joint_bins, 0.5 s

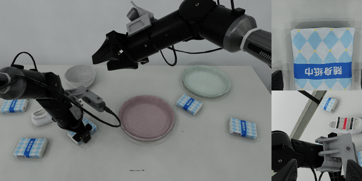R joints 27 117 -108 56 58 -18, 386 95 255, 9 85 -52, 50 -49 -72, 52. L joints -12 109 -61 -9 37 36, 352 202 22, 13 -12 -99, -64 -77 1, 80. Camera 15 26 527, 71 0 -70, 0 -100 0

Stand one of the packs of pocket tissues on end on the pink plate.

128 128 128 128 128 128 139 128 128 128 126 127 128 105
